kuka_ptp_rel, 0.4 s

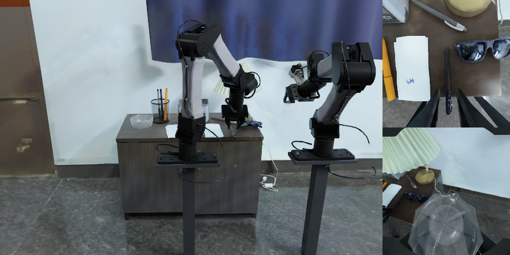R joints -7 49 25 -14 -17 -13, 285 -207 313, 78 21 -59, 26 -97 -1, 60. L joints -46 91 46 -25 -17 -41, 261 36 212, 44 -2 -90, -5 -100 0, 32. Camera -1026 257 691, 94 -4 -35, -4 -100 -1

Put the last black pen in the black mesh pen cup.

R: GRIP(48.9)
L: PTP_REL {A1 0.06, A2 1.56, A3 -1.15, A4 2.67, A5 0.07, A6 0.09}
L: GRIP(32.9)
